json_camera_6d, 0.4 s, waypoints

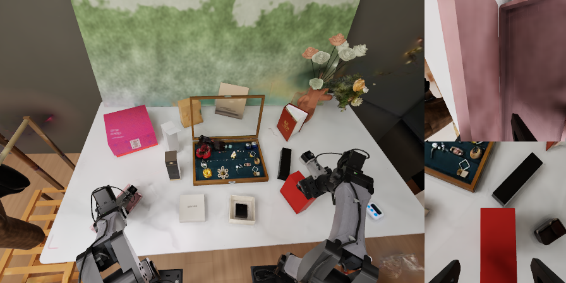R 358 151 771, -13 15 98, 90 -40 18, 76. L -410 275 836, -47 17 87, 68 69 23, 36. Camera 879, 2 -63 -78
{"right": {"position": [0.358, 0.151, 0.771], "rotation": [-0.421, -0.904, 0.078, 0.898, -0.403, 0.177], "gripper": 0.076}, "left": {"position": [-0.410, 0.275, 0.836], "rotation": [0.563, -0.701, 0.438, 0.682, 0.693, 0.233], "gripper": 0.036}}

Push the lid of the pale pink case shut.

{"right": {"position": [0.358, 0.151, 0.771], "rotation": [-0.421, -0.904, 0.078, 0.898, -0.403, 0.177], "gripper": 0.077}, "left": {"position": [-0.407, 0.269, 0.833], "rotation": [0.558, -0.718, 0.415, 0.688, 0.681, 0.252], "gripper": 0.027}}
